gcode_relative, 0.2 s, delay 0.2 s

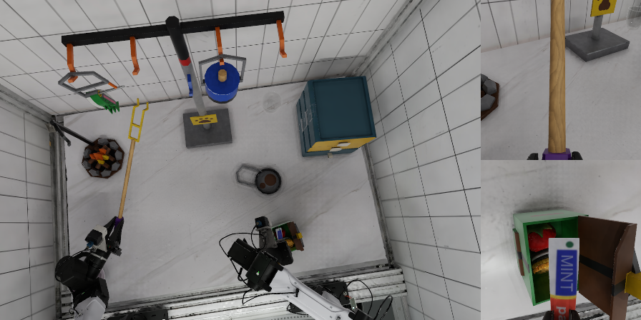R 193 -187 143, 22 -39 -90, 14 -90 42, 12. L 336 305 135, 83 -49 -27, -50 -86 2, 20. Camera 283 -74 1164, 19 -3 -98, -14 -99 0

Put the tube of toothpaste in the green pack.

T1 G91 G1 X-0.2 Y-0.5 Z-0.2 A0.0 B0.1 C0.0 S7.7
T2 G91 G1 X0.0 Y0.0 Z0.0 A0.0 B0.0 C0.0 S9.1
